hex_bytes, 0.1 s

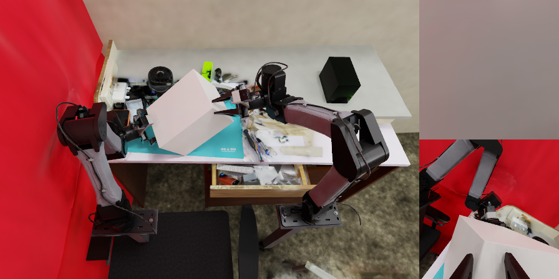R 29 622 482, -98 8 -16, -18 -46 87, 34. L -182 802 539, 87 13 47, 41 36 -84, 92. Camera 861, 1 86 50, 100 -1 0

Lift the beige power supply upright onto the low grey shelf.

8067EC7B87D97FE817A5380C8178657B38217FB01B
